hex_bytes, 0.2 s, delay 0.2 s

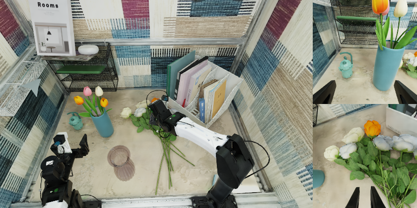R 7 716 492, -19 72 66, 96 29 -5, 20. L -372 690 360, -5 10 99, 100 0 5, 92. Camera 886, 0 78 63, 100 0 0

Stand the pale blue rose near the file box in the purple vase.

82B8F886D6CF7278BAC86800800800800800800000
